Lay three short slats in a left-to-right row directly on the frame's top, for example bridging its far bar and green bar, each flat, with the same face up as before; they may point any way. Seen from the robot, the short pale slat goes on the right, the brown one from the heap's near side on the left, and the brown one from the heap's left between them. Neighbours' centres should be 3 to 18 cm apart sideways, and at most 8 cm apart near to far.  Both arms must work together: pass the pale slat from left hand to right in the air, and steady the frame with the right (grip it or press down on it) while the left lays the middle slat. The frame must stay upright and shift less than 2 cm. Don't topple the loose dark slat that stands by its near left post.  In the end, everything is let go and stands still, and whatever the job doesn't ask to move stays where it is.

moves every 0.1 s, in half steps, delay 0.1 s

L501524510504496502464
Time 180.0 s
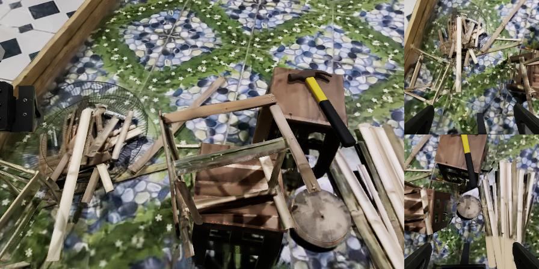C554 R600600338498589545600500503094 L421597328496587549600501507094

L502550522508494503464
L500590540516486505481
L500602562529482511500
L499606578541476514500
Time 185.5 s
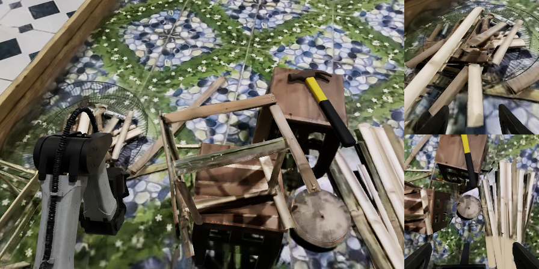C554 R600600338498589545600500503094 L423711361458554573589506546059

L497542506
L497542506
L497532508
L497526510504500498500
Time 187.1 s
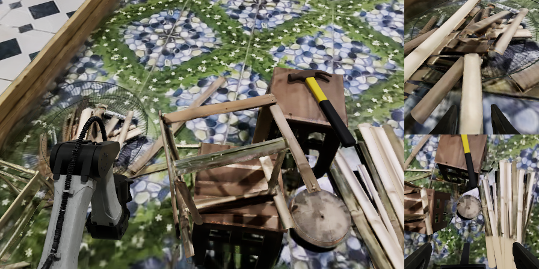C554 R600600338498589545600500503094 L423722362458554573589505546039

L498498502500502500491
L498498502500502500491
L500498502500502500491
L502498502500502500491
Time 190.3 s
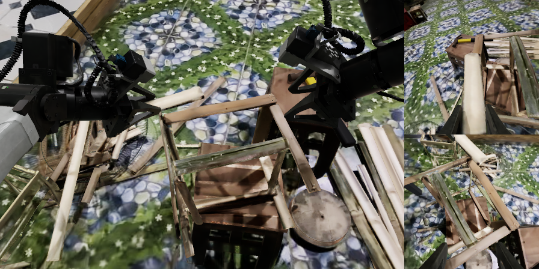C554 R534598337434572521523494597057 L481607345580546538534518408029

R428496497518452518500 L593480446494542495500
R440496496516458518500 L577482451494536495500
R452490496515468515500 L552482457494528495500
R462490494511474513500 L538486459492524495500
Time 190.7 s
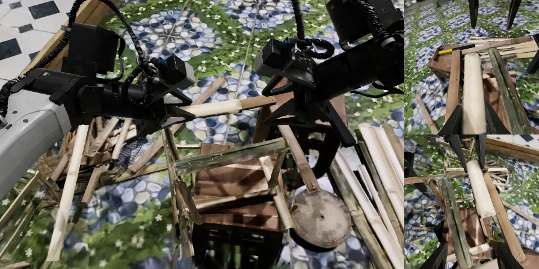C554 R526601338428568511504488599057 L496606341585547523516519403029

R471490493505480511500 L521488464492518495500
R476490494503484510500 L515488469492514495500
R481488492501488510500 L511488469493512493500
R481486492501490510500 L509486471493512493500
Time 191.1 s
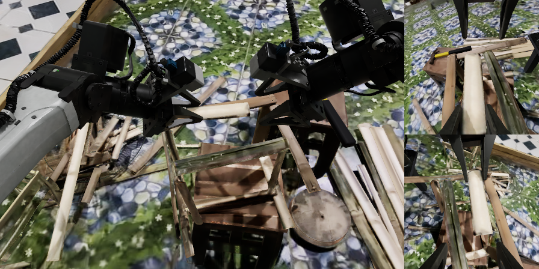C554 R524601338426567509498485599057 L499606340586547520512519403029

R483486490501490508500 L509486471493512493500
R483486490499490508500 L509486471493512493500
R483488490499492508500 L509486471493512493500
R483488490499492508500 L509488471492512495500
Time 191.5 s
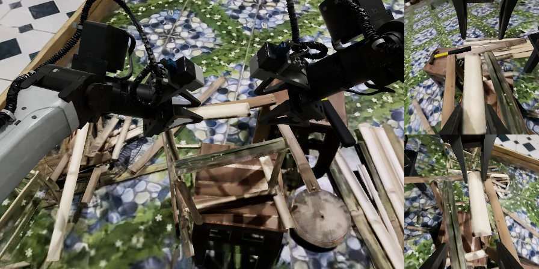C554 R523601338426567509498484599057 L499606340586547519511519402029

R483488490499492508500 L506488474492510495500
R485488491499492508500 L506492480494506497500
R485488491499492508500 L503496484494504497500
R485488491499492508500 L503498486496504498500
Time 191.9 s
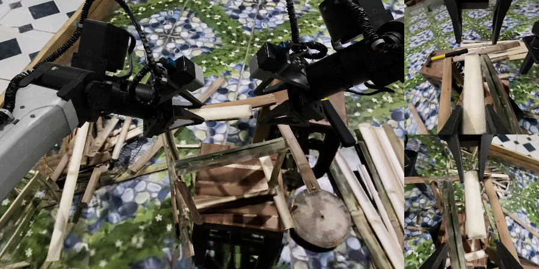C554 R523601338426567509498484599057 L500605338587546516509518402029

R485488491499492508500 L503498488496504498500
R485488491499492508500 L503498488
R487488493499492508500 L503498488
R490490495499494506500 L503498488
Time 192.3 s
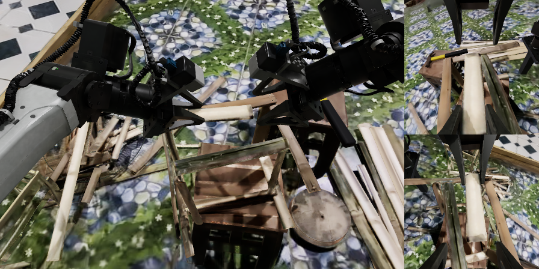C554 R522601337425566508496484599057 L500605338587546516509517402029

R494494499 L501498488
R496494502 L501498488
R496496502 L501498492
R496496502 L501498494
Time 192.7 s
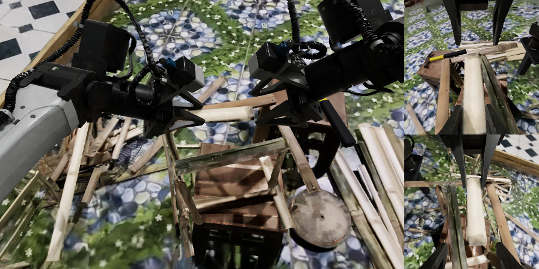C554 R522600337424564506495485599057 L500605338588546515508516402029

R496496502 L501498494
R498496502 L501498494
R498496502 L501498494
R498496502 L500498496
R498496502 L500498496
R498496502
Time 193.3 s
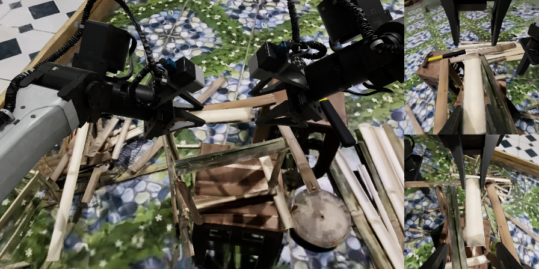C554 R522600337424564506495484599057 L500605337588546514507515401029

R498496502
R484508504500498498500 L500498500
R471518507499496494500 L500500500
R463526509499496492500
R467530513501498492500
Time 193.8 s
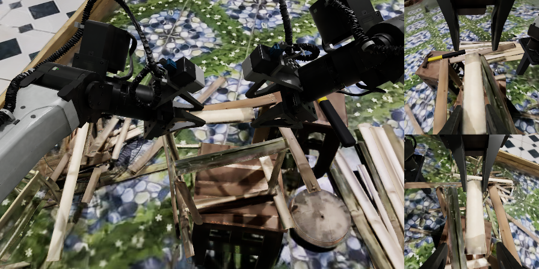C554 R519602336424565503492486599057 L500605337588546514507515401029

R477526514503502494500
R483520514505506494500
R491518513503508494500
R495522512501508494500
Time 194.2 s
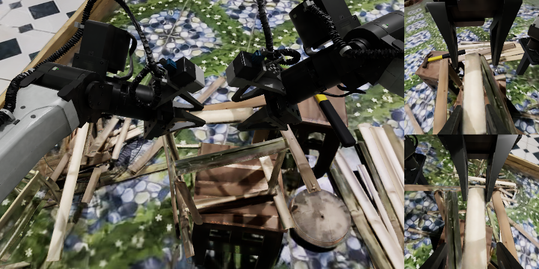C554 R514604337424565501488484598057 L500605337588546514507515401029

R501524512499508494500
R505526511497508494500
R505526509495508491500
R507526507495508491500
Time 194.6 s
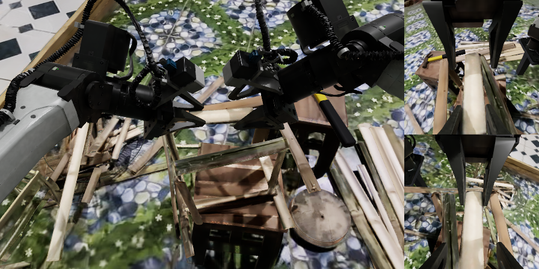C554 R513603337423564503489482598057 L500605337588546514507515401029

R507524507495508491500
R507524507495508491500
R507524507495508491500
R507524507495508491500
R507524507495508491500
R505524507495506491500
R504518504497504494500
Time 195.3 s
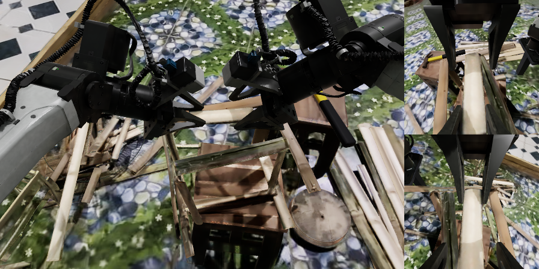C554 R513605338425566503490484598057 L500605337588546514507515401029

R504510502
R504504498
R502504496
R502502496
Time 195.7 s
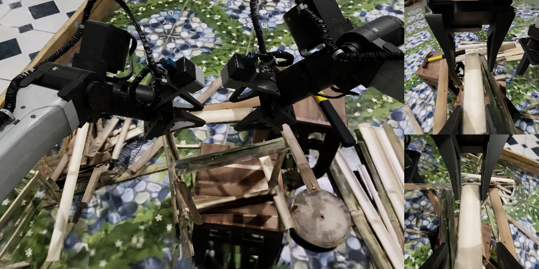C554 R513606338426567504491485598057 L500605337588546514507515401029

R502502496
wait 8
R502500498500500500495
R502498498500500500495
R502498498500500500491
